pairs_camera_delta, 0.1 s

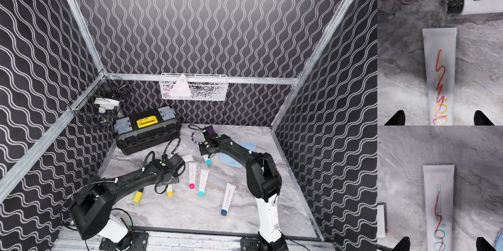R 110 150 932, -11 29 95, 97 -16 16, 65. L -112 281 799, -7 41 91, 98 -12 13, 65. Camera 838, 1 -70 -71

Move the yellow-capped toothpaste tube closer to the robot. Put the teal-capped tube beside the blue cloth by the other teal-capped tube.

R: position x=-1 y=+6 z=+7 rotation rx=+0.0 ry=-0.2 rz=-0.1 grip=-1 | L: position x=-1 y=+6 z=+5 rotation rx=-0.1 ry=-0.8 rz=+0.4 grip=-1
